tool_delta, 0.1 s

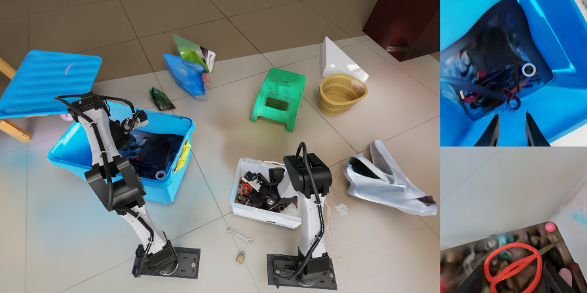R 133 1001 448, -64 67 37, 50 1 86, 60. L -319 687 488, 23 94 24, 67 2 -74, 26. Camera 1030, 0 82 57, 100 0 0

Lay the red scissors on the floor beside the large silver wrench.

R535493465499503498494 L500500500500500500501
